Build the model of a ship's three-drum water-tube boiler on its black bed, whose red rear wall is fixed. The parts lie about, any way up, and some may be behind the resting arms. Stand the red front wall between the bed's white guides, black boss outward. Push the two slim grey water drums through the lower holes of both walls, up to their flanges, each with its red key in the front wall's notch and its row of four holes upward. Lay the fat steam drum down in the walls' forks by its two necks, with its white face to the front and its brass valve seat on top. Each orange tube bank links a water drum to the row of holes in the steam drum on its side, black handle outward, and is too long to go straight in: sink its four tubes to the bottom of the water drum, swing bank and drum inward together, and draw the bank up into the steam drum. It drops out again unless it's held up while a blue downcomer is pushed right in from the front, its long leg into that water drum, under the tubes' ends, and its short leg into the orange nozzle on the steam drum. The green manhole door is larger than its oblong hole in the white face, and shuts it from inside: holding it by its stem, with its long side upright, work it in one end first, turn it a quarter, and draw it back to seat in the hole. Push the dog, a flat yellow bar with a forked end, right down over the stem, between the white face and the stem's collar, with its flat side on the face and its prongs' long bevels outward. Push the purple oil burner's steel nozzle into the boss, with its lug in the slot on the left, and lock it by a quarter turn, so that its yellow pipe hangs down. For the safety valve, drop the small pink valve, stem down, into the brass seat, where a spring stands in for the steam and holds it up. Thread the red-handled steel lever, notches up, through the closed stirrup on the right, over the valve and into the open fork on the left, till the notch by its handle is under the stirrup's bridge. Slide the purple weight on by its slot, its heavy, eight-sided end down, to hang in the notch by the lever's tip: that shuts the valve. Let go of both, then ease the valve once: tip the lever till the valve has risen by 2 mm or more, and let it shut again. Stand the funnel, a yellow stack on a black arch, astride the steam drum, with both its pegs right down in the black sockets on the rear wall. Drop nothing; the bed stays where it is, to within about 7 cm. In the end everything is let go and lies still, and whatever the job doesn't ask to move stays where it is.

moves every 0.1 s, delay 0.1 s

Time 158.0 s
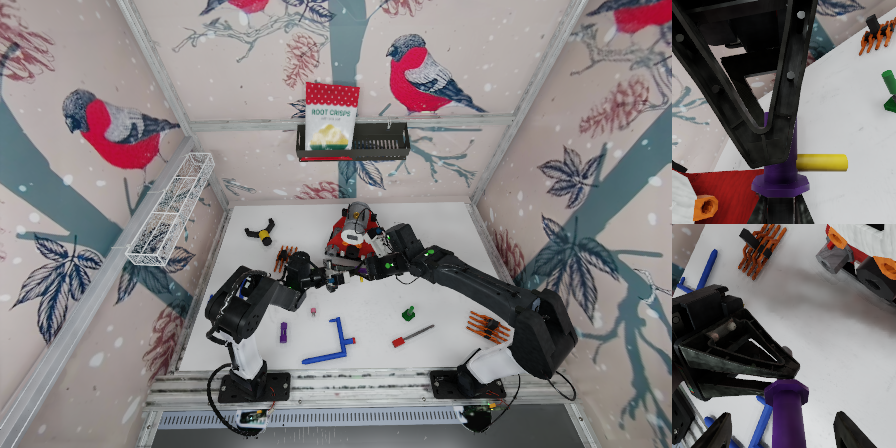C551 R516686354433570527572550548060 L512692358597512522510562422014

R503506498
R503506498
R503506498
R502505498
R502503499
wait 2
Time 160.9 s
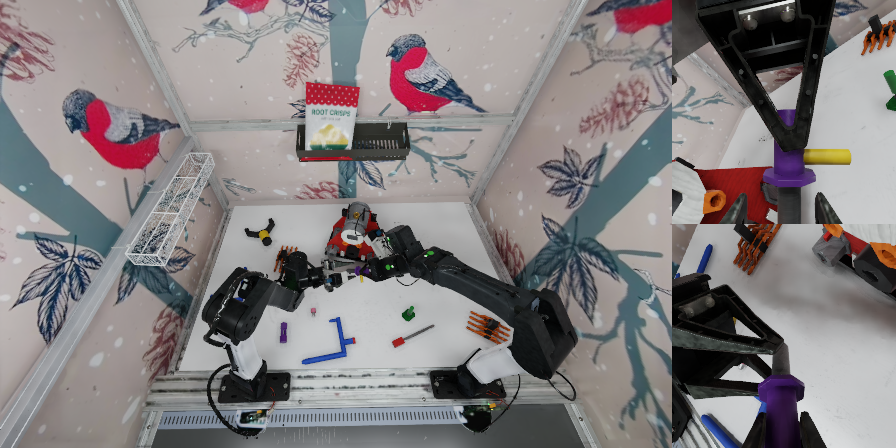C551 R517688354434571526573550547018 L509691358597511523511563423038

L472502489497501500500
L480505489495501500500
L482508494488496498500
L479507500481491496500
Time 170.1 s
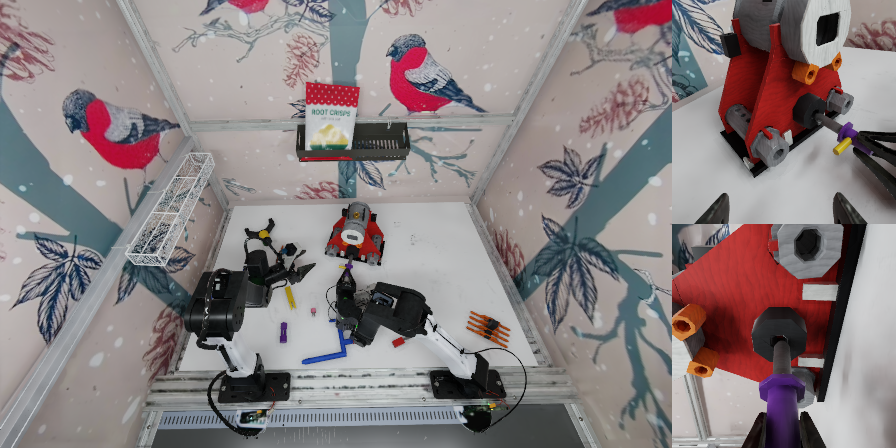C551 R505713371510499600499600501018 L473699376580521556556506417059

R502499509
R501499510
R501499509
R502499510
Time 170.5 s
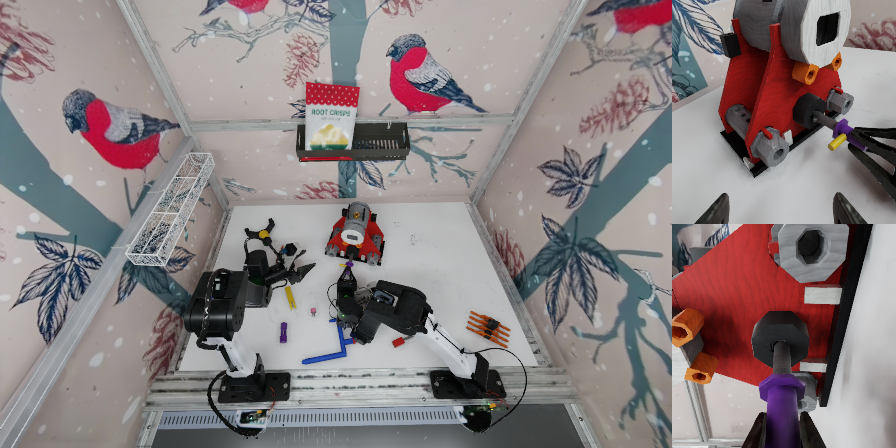C551 R506713373509499600498600501018 L473699376580521556556506417059

R502500510
R502500509
R502500510
R502501510
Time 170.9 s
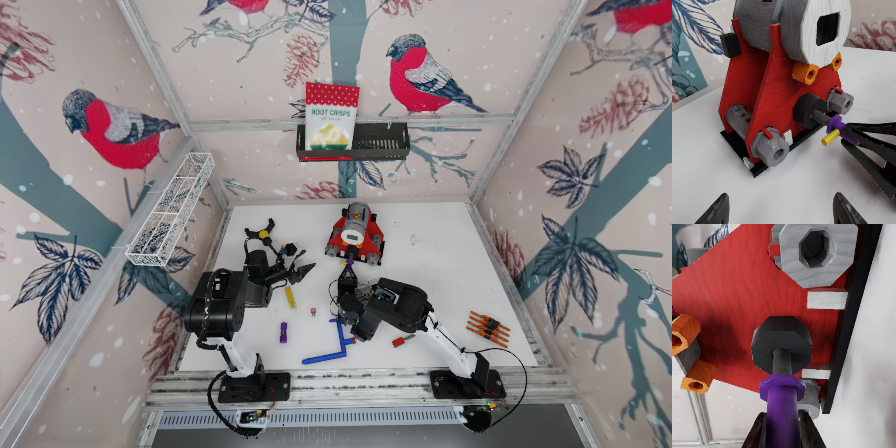C551 R507713376509499600498600501018 L473699376580521556556506417059

R502500509
R502501510
R502501510
R502501510
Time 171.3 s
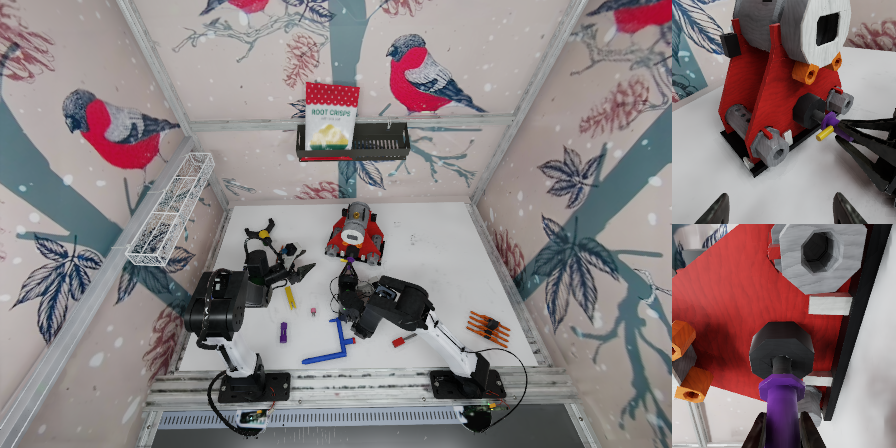C551 R508713378509499600498600501018 L473699376580521556556506417059

R502501510
R502501510
R502501509
R502501509
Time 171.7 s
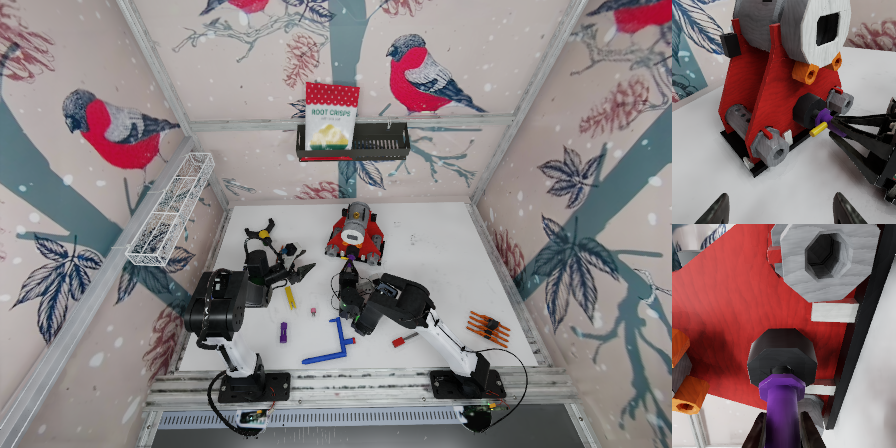C551 R508713380509499600498600501018 L473699376580521556556506417059

R502501510
R502501508
R501501506
R500501504
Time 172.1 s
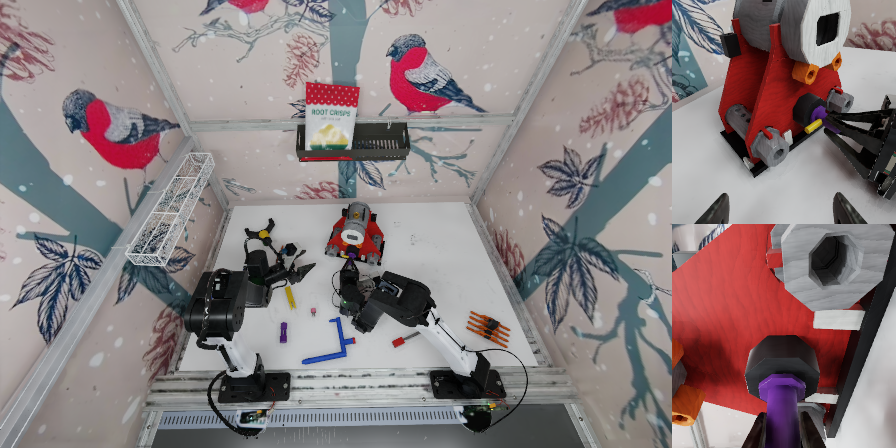C551 R509713382509499600499600501018 L473699376580521556556506417059

R500501503
R500501503
R500501503
R500501503
R500501503
R500501502
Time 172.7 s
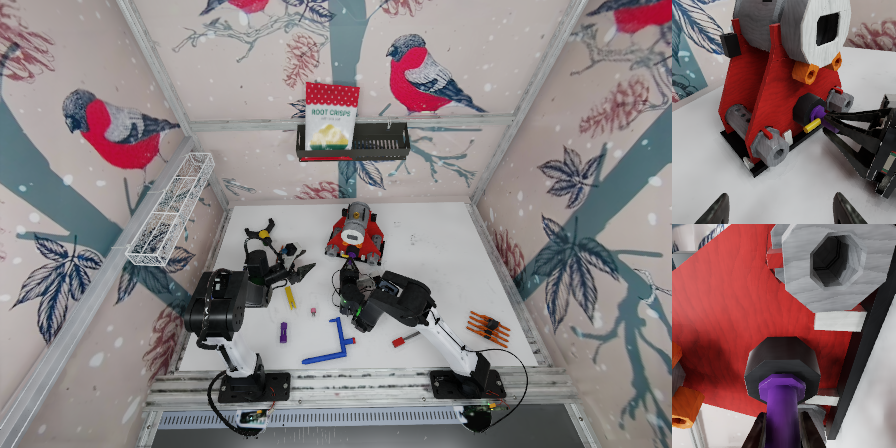C551 R509713383509500600499600501018 L473699376580521556556506417059

hold
hold
hold
R500502500499500495490
R500502499497500490490
